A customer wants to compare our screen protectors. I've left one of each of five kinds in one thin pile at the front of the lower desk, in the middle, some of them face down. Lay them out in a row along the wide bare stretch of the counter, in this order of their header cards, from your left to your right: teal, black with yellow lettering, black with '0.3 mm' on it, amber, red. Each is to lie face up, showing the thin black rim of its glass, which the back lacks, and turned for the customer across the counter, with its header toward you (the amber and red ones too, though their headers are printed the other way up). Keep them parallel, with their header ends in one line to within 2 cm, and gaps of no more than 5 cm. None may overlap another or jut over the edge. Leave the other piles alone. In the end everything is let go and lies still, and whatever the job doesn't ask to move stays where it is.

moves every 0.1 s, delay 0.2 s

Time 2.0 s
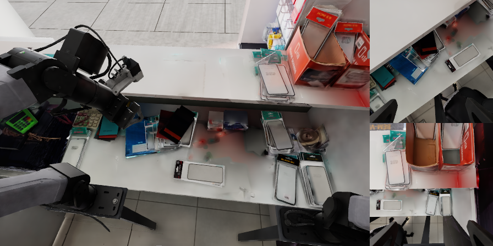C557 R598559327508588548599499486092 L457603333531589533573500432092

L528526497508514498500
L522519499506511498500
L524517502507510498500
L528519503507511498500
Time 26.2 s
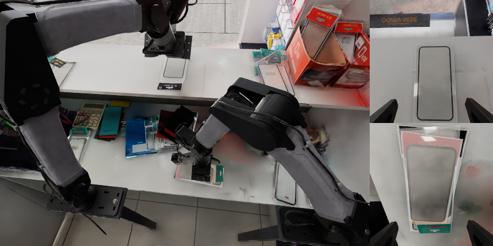C557 R507684318499600502515499599092 L484596386506581559599502487091

R503500498
R502500499
hold
hold
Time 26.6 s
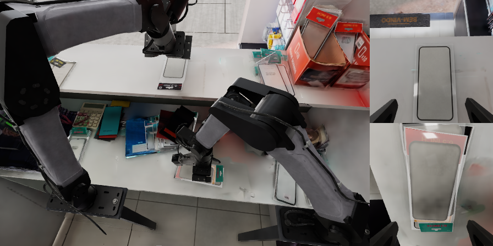C557 R508684317500600500515500599092 L484596386506581559599502487091

hold
R495508501501502500500
R491515502501504500500
R491515501501504501500
R491514501501505501500
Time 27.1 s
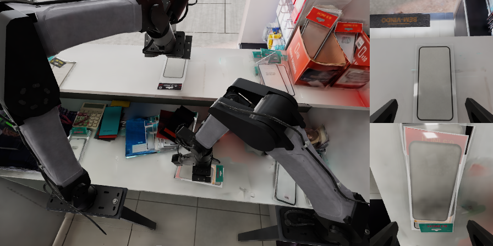C557 R508685317500600500514500599092 L484596386506581559599502487091

R490511503502505502500
R487511506503506503500
R488510505503506503500
R490506505503505503500
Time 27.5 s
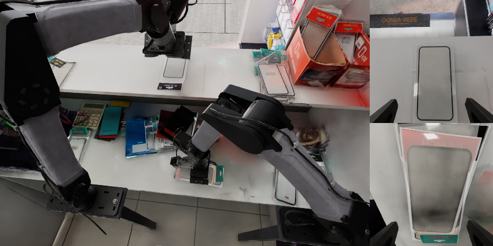C557 R506690316502600499516501599092 L484596386506581559599502487091

R491506506503504503500
R492506507503504503500
R492508507503503503500
R493509506503503503500
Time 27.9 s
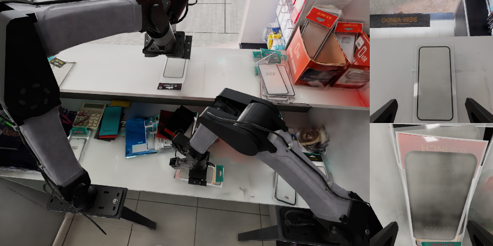C557 R505693316502600499518501598092 L484596386506581559599502487091

R494506506503503503500
R493503506503503503500
R493501506503503503500
R493501506503503503500
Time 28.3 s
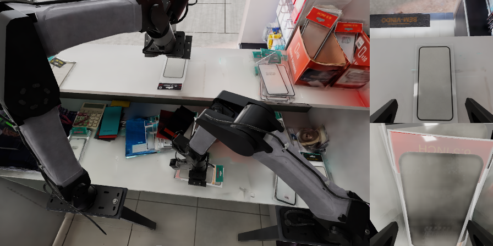C557 R505695316502600498518501598092 L484596386506581559599502487091

R493501506503503503500
R493501506503503503500
R494501505503502503500
R496500504502501502500
R498500502
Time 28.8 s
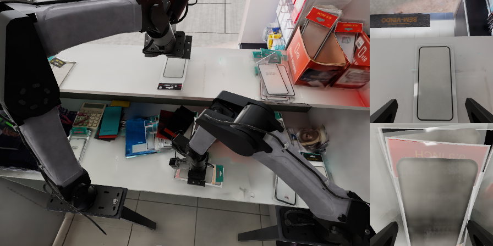C557 R504695317501600500520500598092 L484596386506581559599502487091

hold
hold
R502500499
R502500499
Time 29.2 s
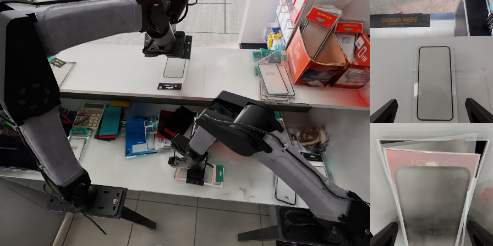C557 R503695318499600501520499598092 L484596386506581559599502487091

R502500499
R502500499
R502500499
R502500499
R502500499
R502500499
R502500499
R502500499
R502500499
R502500499
R502500499
R502500499
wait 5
R500499500
hold
hold
hold
hold
R500498500
R500498500
R500498500
R499498501
R499498501
R499498501
R499498501
R499498501
R499498501
R499498501
R499498501
R499498501
R499498501
R499498501
R499498501
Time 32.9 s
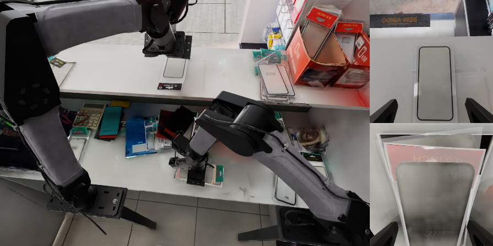C557 R504696317500600501520500598092 L484596386506581559599502487091

R498498501
R498498501
R498498501
R498498502
R498498502
R498498501
R498498501
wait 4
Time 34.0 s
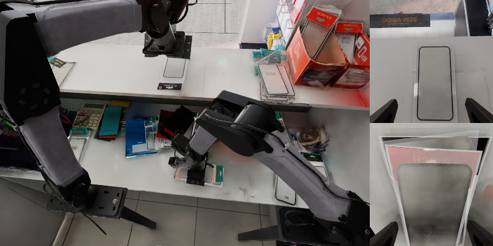C557 R503695317499600501520499598092 L484596386506581559599502487091

R500501500
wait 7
R500500500500500500495
R500500500500500500495
R500500500500500500490
R500500500500500500490
R500500500500500500490
R500500500500500500490
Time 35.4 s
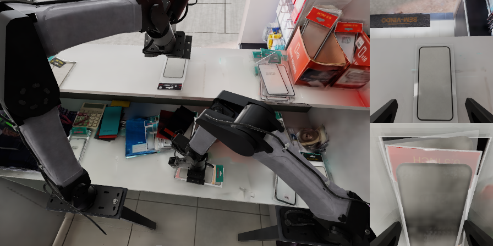C557 R503695317499600501520499598081 L484596386506581559599502487091

R500500500500500500490
R500500500500500500490
R500500500500500500490
R500500500500500500495
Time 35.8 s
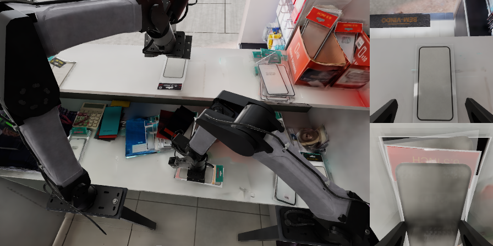C557 R503695317499600501520499598070 L484596386506581559599502487091

R501501500500500500496
hold
hold
R500495499
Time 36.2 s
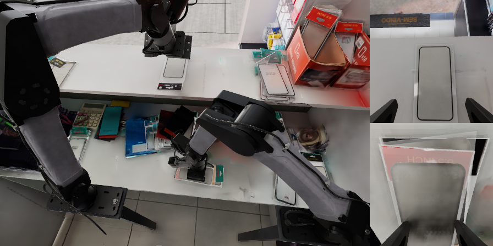C557 R503695318499600501520499598059 L484596386506581559599502487091

R500489499
R501475499
R501463499
R500469500
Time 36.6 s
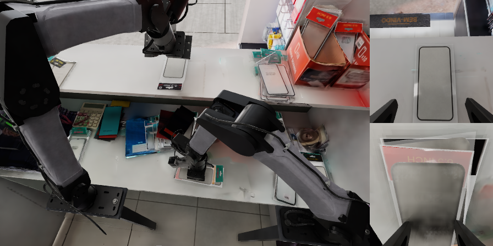C557 R503694318499600501520499598059 L484596386506581559599502487091

R501482500
R506496496
R509502494498500497500
R508502494498500497500
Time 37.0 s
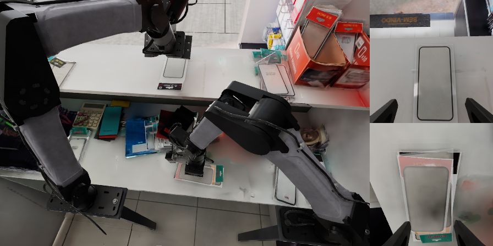C557 R501685319497600503520498598059 L484596386506581559599502487091

R506502495
R505501496
R504501497
R502501498
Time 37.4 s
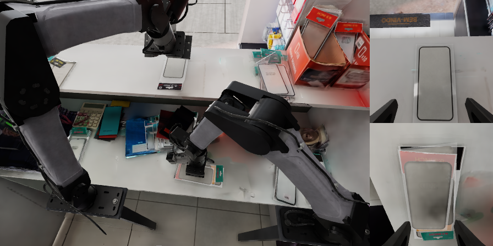C557 R502685318498600502520499598059 L484596386506581559599502487091

hold
hold
hold
R499509500500501500533
